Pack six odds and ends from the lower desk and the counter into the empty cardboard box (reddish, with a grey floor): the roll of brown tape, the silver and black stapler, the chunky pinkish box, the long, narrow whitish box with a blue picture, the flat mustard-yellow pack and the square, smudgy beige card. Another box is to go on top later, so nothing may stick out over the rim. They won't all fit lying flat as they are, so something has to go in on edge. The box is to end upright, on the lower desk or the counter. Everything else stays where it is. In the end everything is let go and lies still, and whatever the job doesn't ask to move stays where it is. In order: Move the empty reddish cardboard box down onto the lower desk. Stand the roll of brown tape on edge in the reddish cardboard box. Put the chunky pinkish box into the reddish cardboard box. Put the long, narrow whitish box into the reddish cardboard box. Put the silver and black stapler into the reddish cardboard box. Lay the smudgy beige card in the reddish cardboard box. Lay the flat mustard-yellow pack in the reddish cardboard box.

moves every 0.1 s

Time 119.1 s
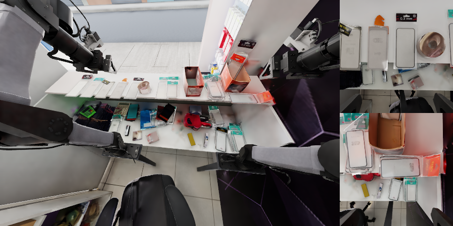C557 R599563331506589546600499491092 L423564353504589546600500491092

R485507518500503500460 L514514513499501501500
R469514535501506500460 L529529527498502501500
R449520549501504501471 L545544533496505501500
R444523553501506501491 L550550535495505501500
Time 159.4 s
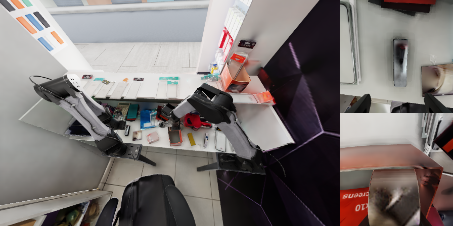C557 R504677332501599516490484598046 L394678332499599515600500504069

R495518519501499502490
R494512519501500502490
R495509516501500501490
R494504512
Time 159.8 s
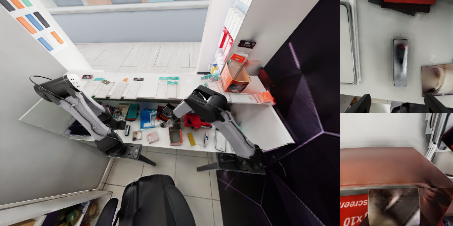C557 R504683335502599515490485598046 L394678332499599515600500504069

R494501510
R494499509
R493498510
R493498510
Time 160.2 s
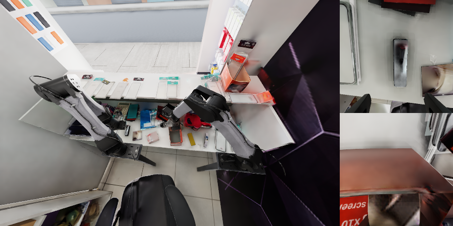C557 R504683335502599515489485598046 L394678332499599515600500504069

R495498508
R498499504
hold
hold
hold
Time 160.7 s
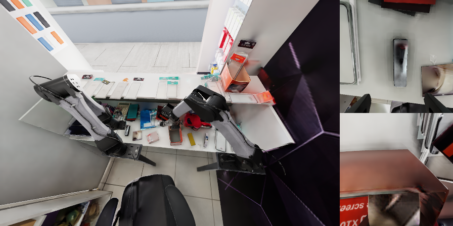C557 R503682337501599516489484598046 L394678332499599515600500504069

R500500500500500500514
R500499500500500500507
R500499500500500500506
R501499500
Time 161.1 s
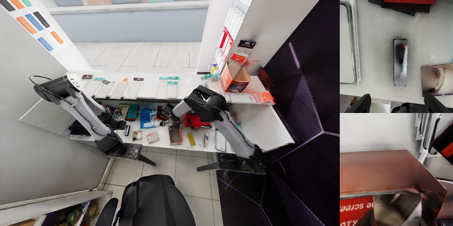C557 R503682338500599517489484598053 L394678332499599515600500504069

R500490501
R499481503501499500500
R498477503504499500500
R498472502507499500500
R500464498508500499500
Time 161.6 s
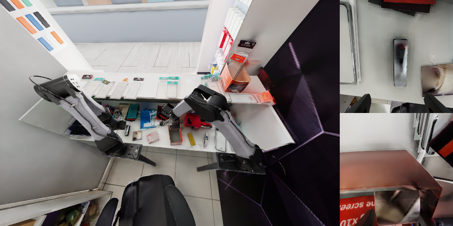C557 R503680338500598517489483598052 L394678332499599515600500504069

R503458495508501499500
R501452482503500499500
R501450470497499499500
R475464459489492506539
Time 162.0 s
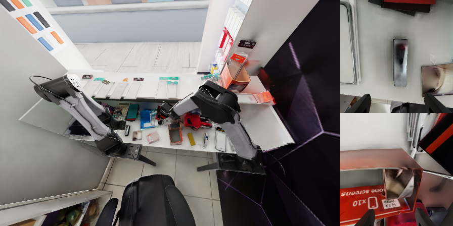C557 R501669335497598520487480597061 L394678332499599515600500504069

R451480453482486513539
R432501453478482518521
R422512457477480521500
R432522461478482518500
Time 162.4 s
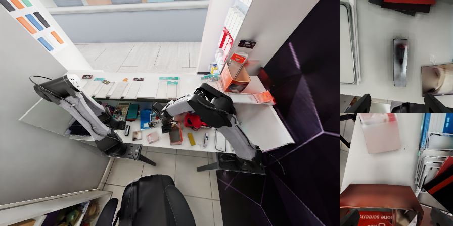C557 R479667327477597503475491596091 L394678332499599515600500504069

R443524463479484515500
R454516471483487512500
R460510478487489511500
R474505484491492507500
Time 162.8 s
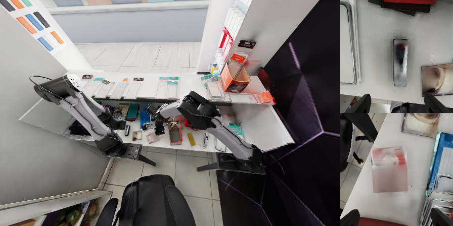C557 R464673323464593489465498594091 L394678332499599515600500504069

R485505488495495504500
R494505487496497501500
R498504487496497500500
R498503487496497500500
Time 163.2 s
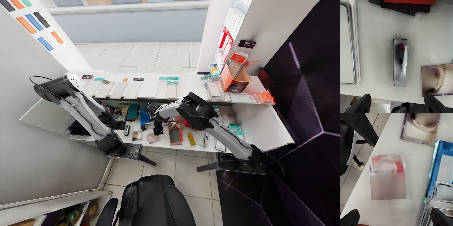C557 R462673323462592487464498593091 L394678332499599515600500504069

R498503488497497499500
R499503488497498499500
R500504488497498499500
R501504488496498499500
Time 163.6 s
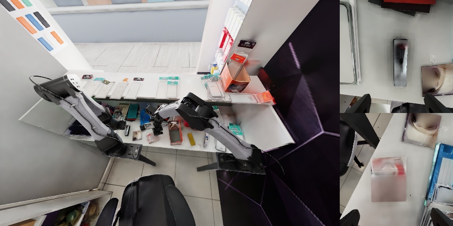C557 R461673322462591486462499593091 L394678332499599515600500504069

R502504491497499499500
R502503495
R501500498
hold
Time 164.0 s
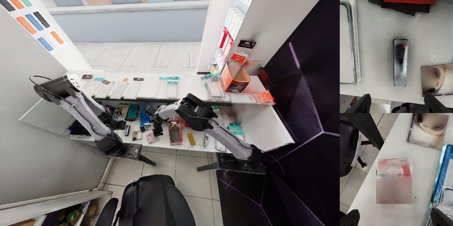C557 R461674320462591483462501592091 L394678332499599515600500504069

hold
R502515506501504501500
R504530512503507502500
R507541509502507501500
R508545507501507500500
R499536505502505501500
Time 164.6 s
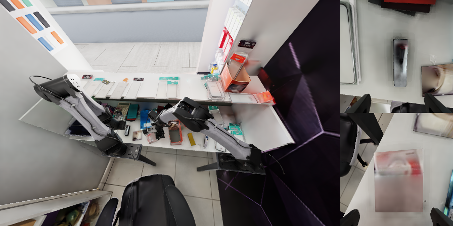C557 R464686318464592482464504593091 L394678332499599515600500504069

R488524505504503503500
R484513508505502504500
R484507510505502505500
R486500510505503504483
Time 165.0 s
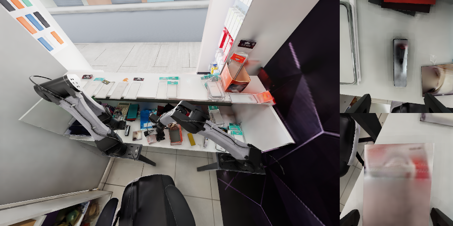C557 R463692317464592482464504593087 L394678332499599515600500504069

R489497511504503504483
R492497509503502502460
R494498507502501502460
R496496506502501501460
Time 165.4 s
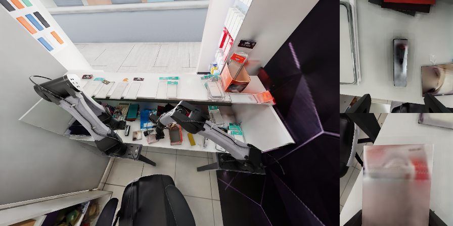C557 R463692318464592483464504593072 L394678332499599515600500504069

R499494504501501500460
R502469504501503498460
R505443504501506497490
R510419507502515495490
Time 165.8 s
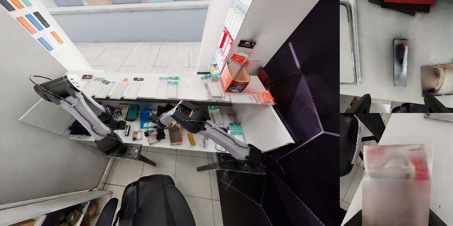C557 R465691316467592481465507593072 L394678332499599515600500504069

R510399513504524495490
R519412518506540492490
R535436516505553486490
R553463507502558480490
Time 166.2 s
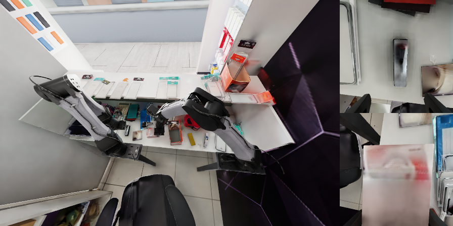C557 R471665317470595492499508600072 L394678332499599515600500504069

R562476502500559477490
R563474500500558477490
R558466502501557478490
R551463505500556481490
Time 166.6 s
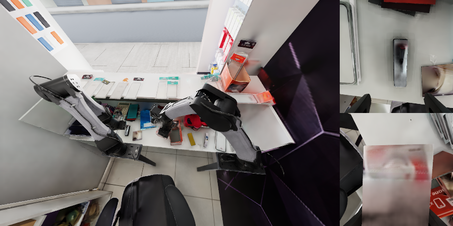C557 R488661314491599495551509586072 L394678332499599515600500504069

R550465506498557482490
R544477505494556483490
R539486505491555484490
R529488506491550487490
